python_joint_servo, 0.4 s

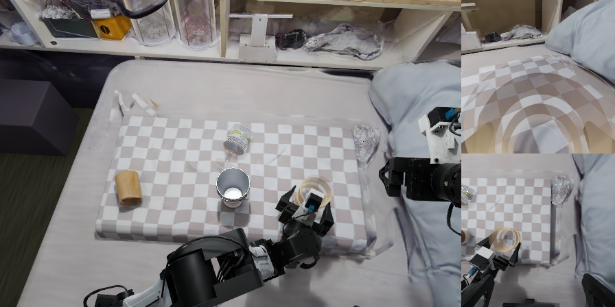R joints -14 77 97 -83 -9 -13, 279 -291 309, 46 4 -88, 3 -100 -3, 94. L joints -66 128 55 55 -40 -11, 307 -170 61, 89 -40 -23, -42 -91 -1, 94. Camera 52 27 816, 44 3 -90, 6 -100 0
right.servo_j([-0.246, 1.344, 1.684, -1.447, -0.153, -0.230])
right.gripper.move(0.094)
left.servo_j([-1.149, 2.235, 0.966, 0.966, -0.700, -0.196])
left.gripper.move(0.094)

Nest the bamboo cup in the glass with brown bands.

right.gripper.move(0.095)
left.servo_j([-1.216, 1.980, 0.849, 0.749, -0.801, -0.217])
left.gripper.move(0.095)
